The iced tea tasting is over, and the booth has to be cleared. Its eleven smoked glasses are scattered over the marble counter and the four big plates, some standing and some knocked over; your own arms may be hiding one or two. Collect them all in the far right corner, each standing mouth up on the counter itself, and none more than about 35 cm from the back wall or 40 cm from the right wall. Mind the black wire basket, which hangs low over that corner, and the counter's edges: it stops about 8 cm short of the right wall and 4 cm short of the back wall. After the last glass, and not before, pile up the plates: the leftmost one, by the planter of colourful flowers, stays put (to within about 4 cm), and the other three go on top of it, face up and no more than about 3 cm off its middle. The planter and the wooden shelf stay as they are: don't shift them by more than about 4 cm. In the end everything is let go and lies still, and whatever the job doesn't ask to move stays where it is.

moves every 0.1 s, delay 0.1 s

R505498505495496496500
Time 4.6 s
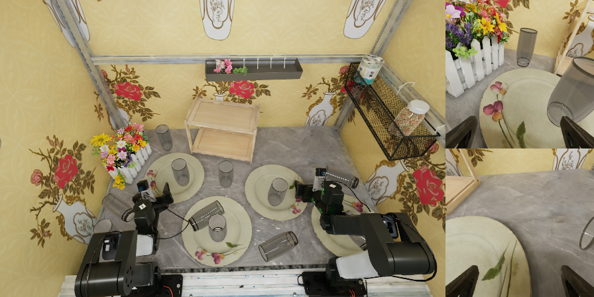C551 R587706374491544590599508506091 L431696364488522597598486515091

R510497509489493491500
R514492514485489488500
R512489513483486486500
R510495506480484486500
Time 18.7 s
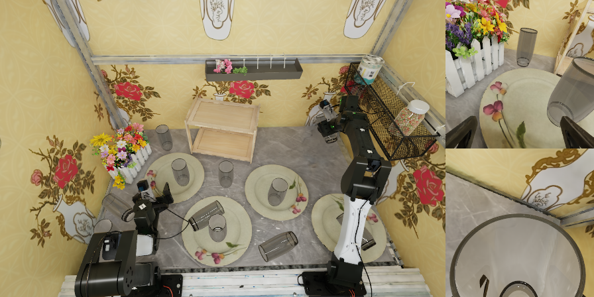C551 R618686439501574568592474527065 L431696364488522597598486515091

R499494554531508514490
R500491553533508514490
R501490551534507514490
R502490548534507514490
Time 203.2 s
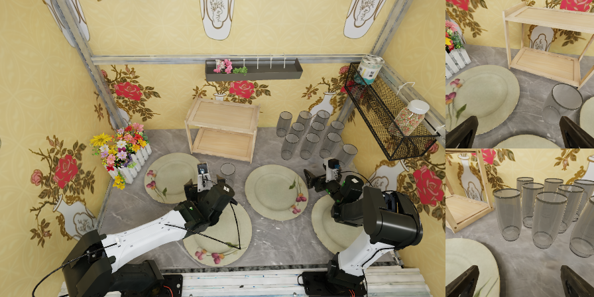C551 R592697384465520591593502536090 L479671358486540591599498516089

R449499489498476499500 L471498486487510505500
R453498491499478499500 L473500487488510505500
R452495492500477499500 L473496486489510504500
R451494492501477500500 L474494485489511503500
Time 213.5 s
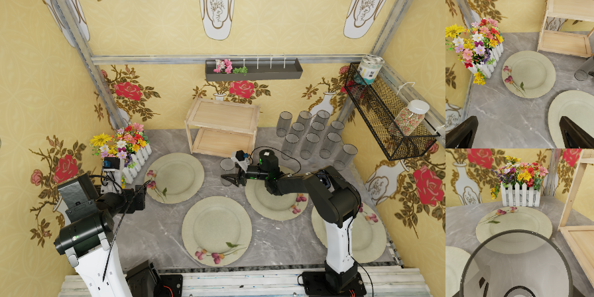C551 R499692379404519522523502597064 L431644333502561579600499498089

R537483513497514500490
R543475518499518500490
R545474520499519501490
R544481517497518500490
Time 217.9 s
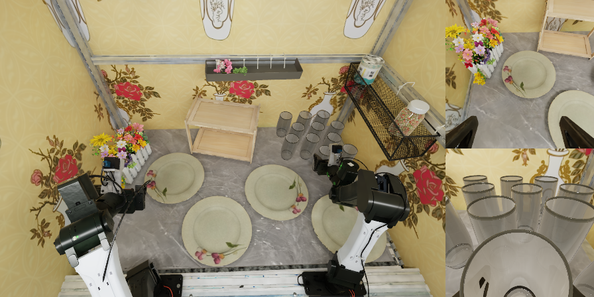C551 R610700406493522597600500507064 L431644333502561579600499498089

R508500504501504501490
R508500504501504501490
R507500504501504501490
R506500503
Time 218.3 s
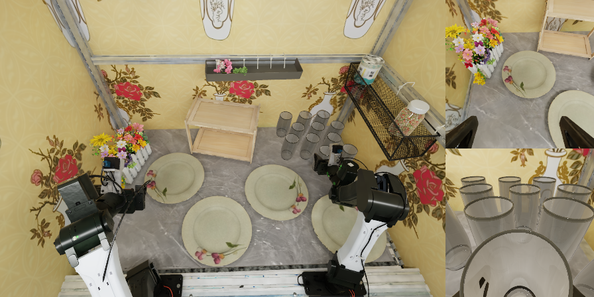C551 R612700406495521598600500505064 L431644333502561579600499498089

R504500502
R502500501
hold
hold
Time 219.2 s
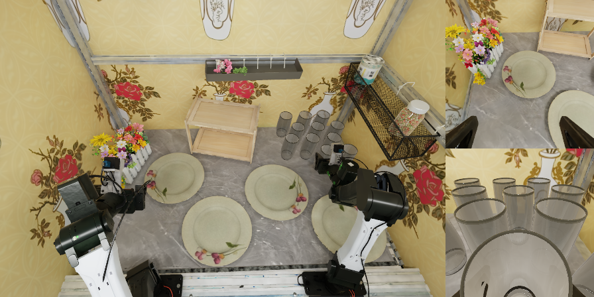C551 R613698407497518598600500503081 L431644333502561579600499498089

R499506497
R499508481495500501500
R499506466495500501500
R499502453496499501500
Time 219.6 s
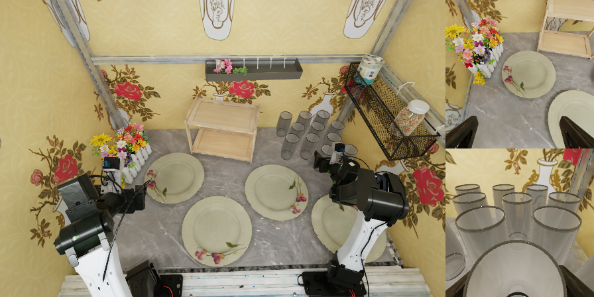C551 R614699404498519598600500502083 L431644333502561579600499498089

R498495463
R493491467500498498500
R488492466499497497500
R478496462495498492500
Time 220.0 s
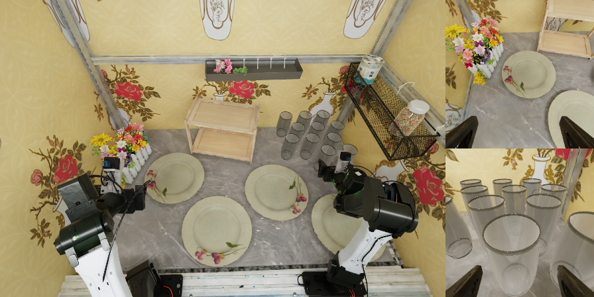C551 R614697393499520598600501501083 L431644333502561579600499498089

R471497463493498488500
R467503465491499485500
R464512466487499483500
R466520466485501482500
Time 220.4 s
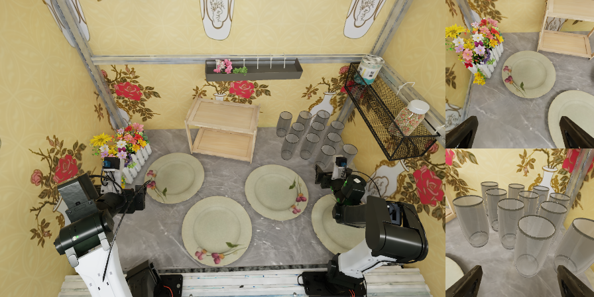C551 R603690383498520598599489505083 L431644333502561579600499498089

R472522469485502482500
R473525468484502481500
R475526467484502479500
R480525469485502481500
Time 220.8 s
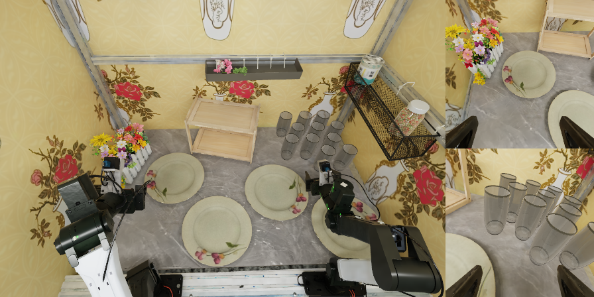C551 R591690375499527596596473509083 L431644333502561579600499498089

R482525468485502480500
R482526466485502478500
R483526468486502480500
R484525466486501478500
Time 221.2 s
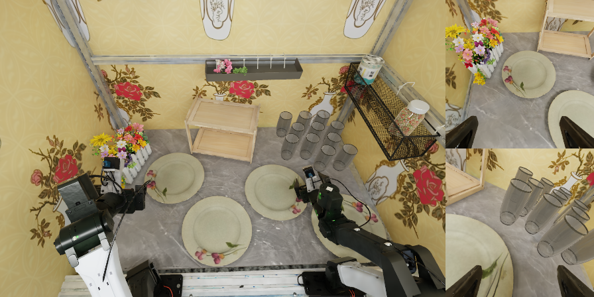C551 R580691368499532595590458515083 L431644333502561579600499498089

R486526464486501476500
R489523467488501478500
R489520466489500477500
R490518465490499475500
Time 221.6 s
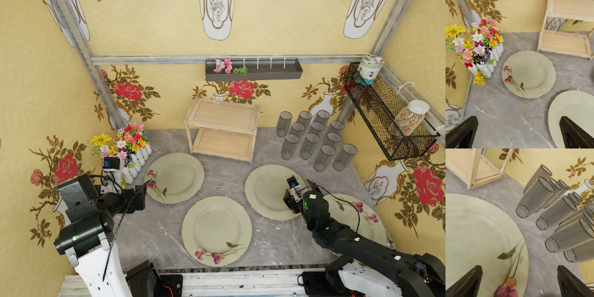C551 R571694360501539592581445522083 L431644333502561579600499498089

R494514471492500478500
R493509472494499478500
R492506471496498476500
R493505475497498480500
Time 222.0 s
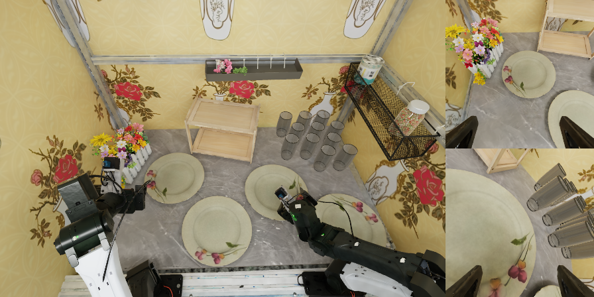C551 R564697351502544590567432531083 L431644333502561579600499498089

R494507473497497479500
R495508472498498477500
R488510467498494475500
R490510468499494475500
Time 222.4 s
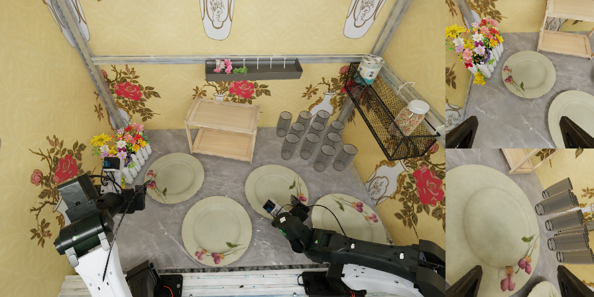C551 R555698342500545589550423539083 L431644333502561579600499498089

R502508478501498479500
R505507482502499481500
R505506485503498483500
R502506485503497484500
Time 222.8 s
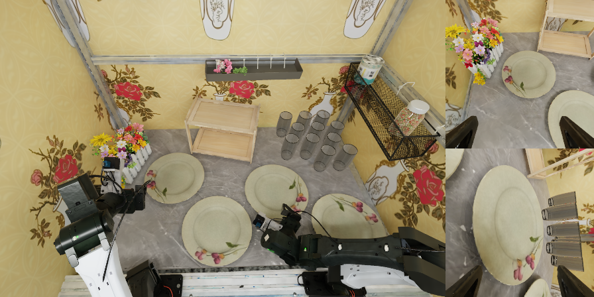C551 R551702335501546589534416543083 L431644333502561579600499498089

R502504487503497485500
R505502491503499487500
R506500493503499489500
R507500493503499490500
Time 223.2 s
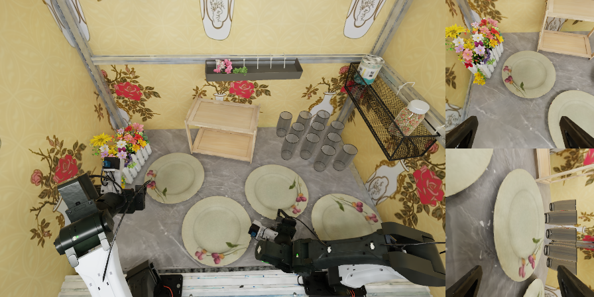C551 R548704331501546589525414544083 L431644333502561579600499498089

R506500493503499489500
R506501493504499489500
R506500494504498489500
R507499495504499490500
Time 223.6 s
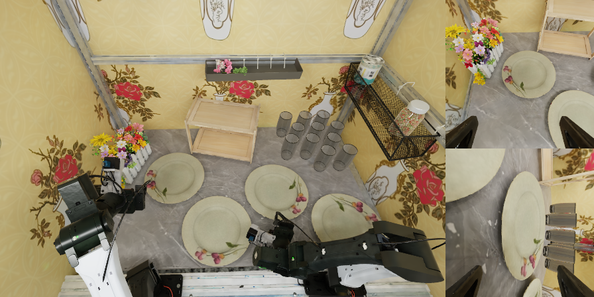C551 R547705329500546589519413545083 L431644333502561579600499498089

R509497497504500491500
R509497499504500492500
R510496500503500493500
R510496500503500493500
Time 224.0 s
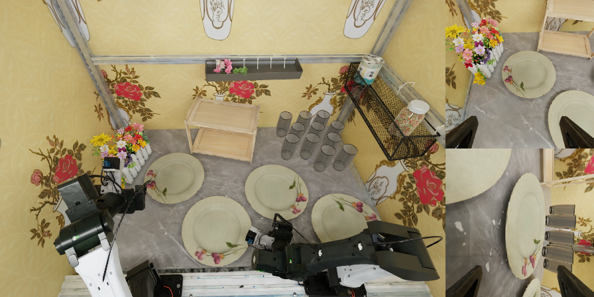C551 R546705328500545589518412544083 L431644333502561579600499498089

R510496500503500493500
R510496500503500493500
R509497500503500494500
R507497500502500495500
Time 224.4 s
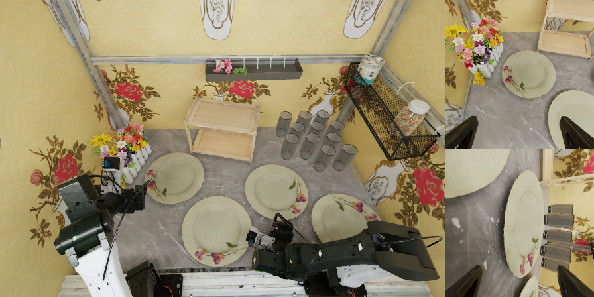C551 R548705328502544590514411543083 L431644333502561579600499498089

R505498500501500497500
R503499500
hold
hold
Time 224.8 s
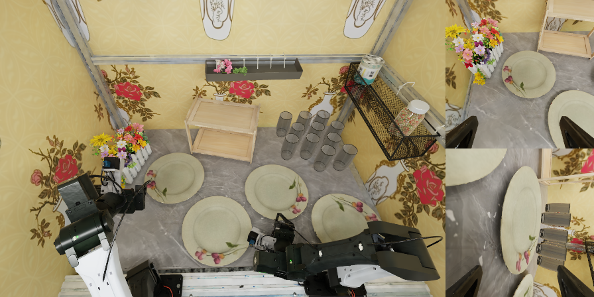C551 R549704328503543590512410542083 L431644333502561579600499498089

hold
hold
R500513508500500500463
R499525516500500500463
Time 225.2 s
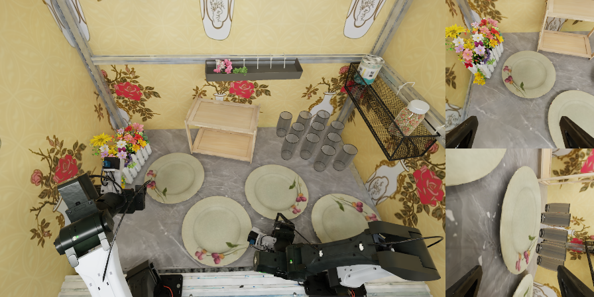C551 R549704328503542591512410542066 L431644333502561579600499498089

R499527516500500500480
R496524519
R490518520499497503500
R491514516499497503500
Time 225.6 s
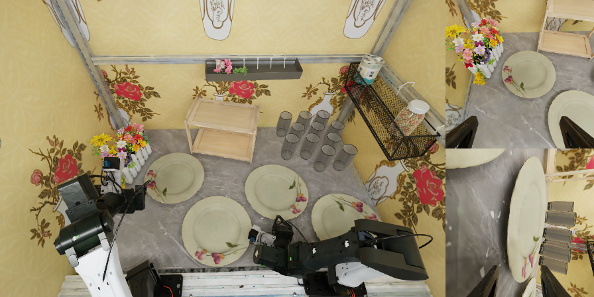C551 R551711334506541591512409540046 L431644333502561579600499498089

R491511516498496502500
R489508516498496503500
R492507517498497503500
R493508511498496501500
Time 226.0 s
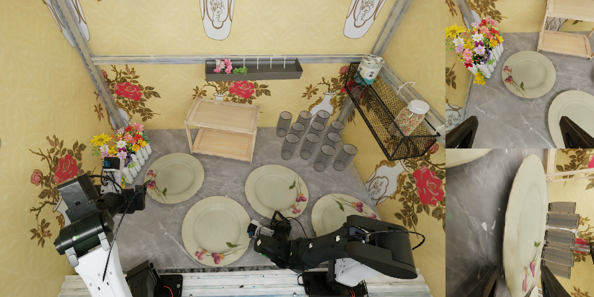C551 R551713340506541591513409540046 L431644333502561579600499498089

R493507509498496501500
R493507508497496501500
R495507510497497501500
R495507509497497501500
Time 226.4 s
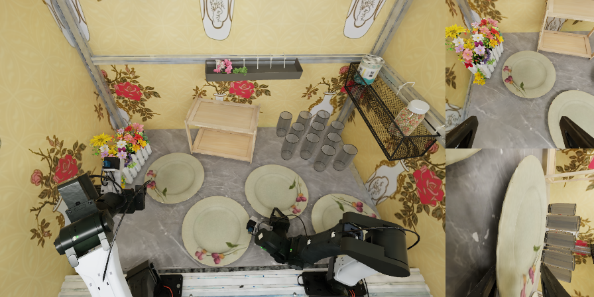C551 R550713342506541591512409540046 L431644333502561579600499498089

R495507509498496501500
R495506509498496501500
R495506506498496501500
R495505503498497501500
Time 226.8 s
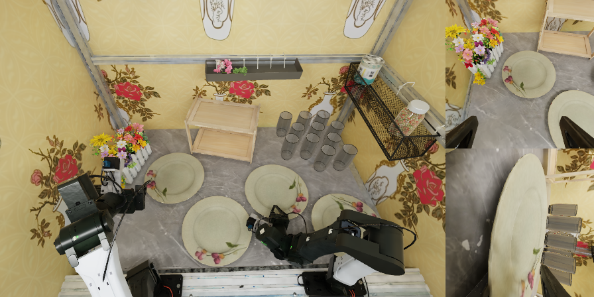C551 R550714345505541591511409540046 L431644333502561579600499498089

R495505502498497502500
R495505501498498502500
R496505501498498502500
R496505501498498502500
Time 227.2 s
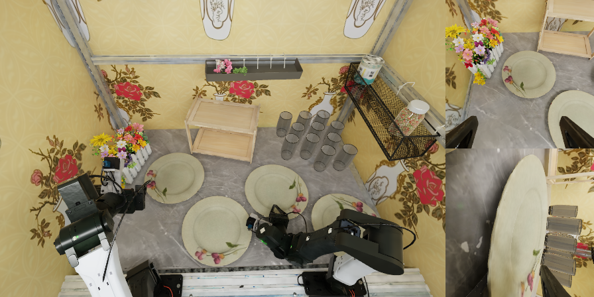C551 R550714345505542591511409541046 L431644333502561579600499498089

R496504501498498502500
R497503501
R498502500
hold
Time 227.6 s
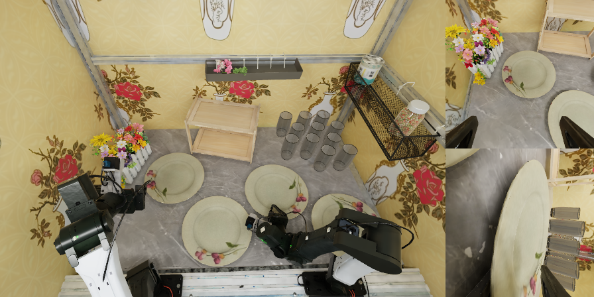C551 R549715345503543590512410542046 L431644333502561579600499498089

hold
hold
hold
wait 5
R501500500501500499460
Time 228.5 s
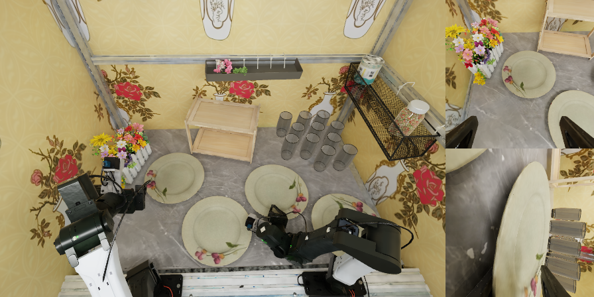C551 R548715345502543590512410543046 L431644333502561579600499498089

R501500500501500500460
R501498500501501500474
R500500500500500501491
R500504498497500501492
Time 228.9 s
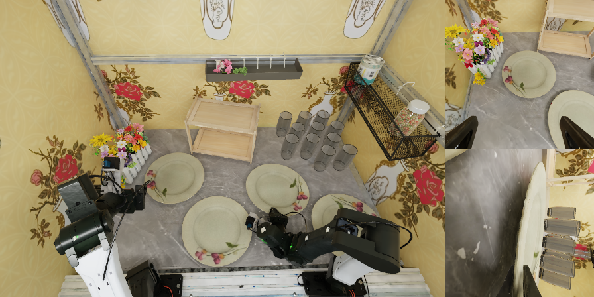C551 R549713346504539592512408538008 L431644333502561579600499498089

R500506497496499501493
R500484497500499499493
R499461497504499498493
R499442498511499496494
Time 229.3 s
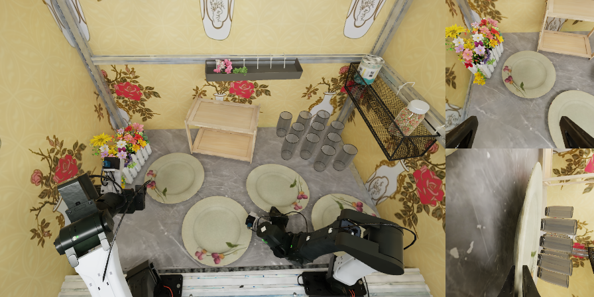C551 R549708346504538593513408537005 L431644333502561579600499498089

R500435498515499492500
R498444502516501493500
R499448507517505498500
R501455510517508501496
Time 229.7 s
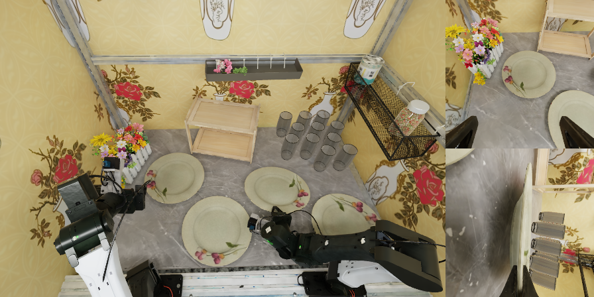C551 R549703343499540592502408540004 L431644333502561579600499498089

R501456511517509503497
R499455512517509505497
R499454512518509506497
R499455512518509507497
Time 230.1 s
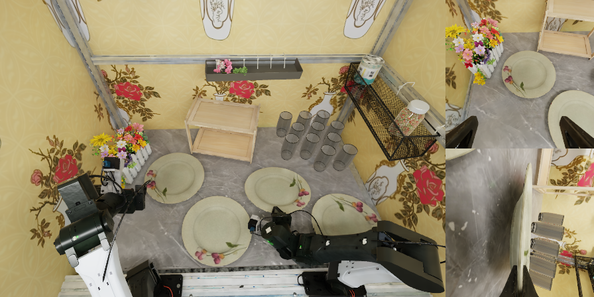C551 R549703343499540592497408540004 L431644333502561579600499498089

R501458511517510508497
R505465510515511507497
R508473508512511506497
R510482505509509504497
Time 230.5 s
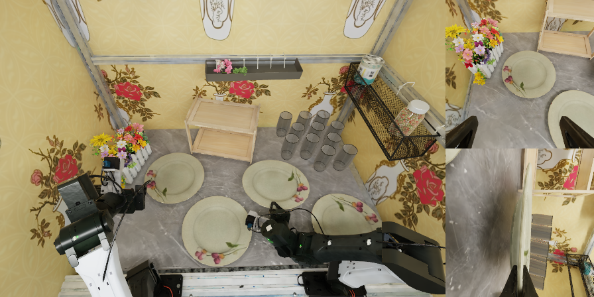C551 R547696345499531595503405531004 L431644333502561579600499498089

R509488503507507502497
R507493502504505501497
R505497501502504500497
R504501500
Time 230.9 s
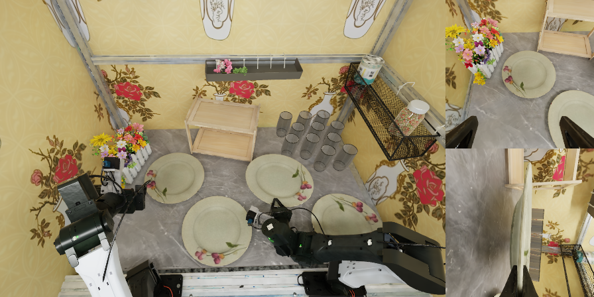C551 R549692346504525597507403525004 L431644333502561579600499498089

R501503500
R500503500
R500504499
R500504499
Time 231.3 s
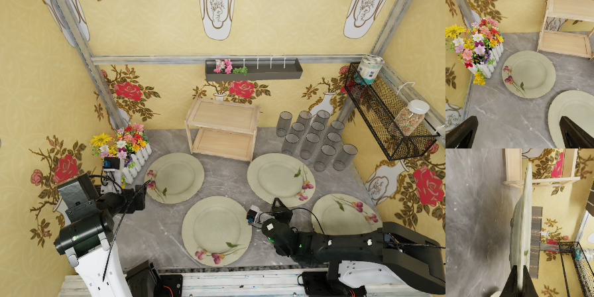C551 R549692346505525597507403524004 L431644333502561579600499498089

R499503500
R499503500
R499502500
R499502500
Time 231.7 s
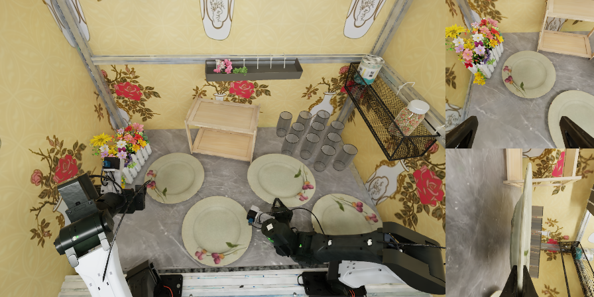C551 R549692346506525597507403525004 L431644333502561579600499498089

R499502500
R498501500
R498501500
R486499491500492500496
